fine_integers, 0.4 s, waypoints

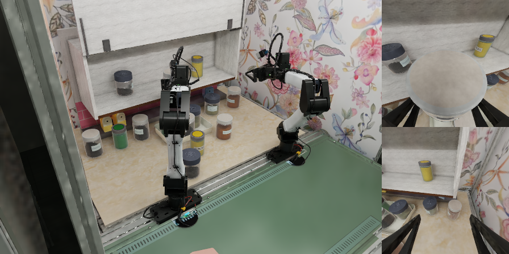R 332 -369 284, 96 12 -25, 13 -99 1, 85. L 423 62 292, 92 -27 -27, -29 -96 -1, 80. Camera -668 694 866, 69 -47 -54, -56 -83 0
33218,-36875,28408,-24194,-1632,-18801,8508,42296,6204,29155,23503,-3474,17851,7981

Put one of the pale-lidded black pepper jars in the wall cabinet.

32927,-36643,27704,-24255,-1517,-18469,8550,42277,6136,29657,23443,-3393,17966,5978
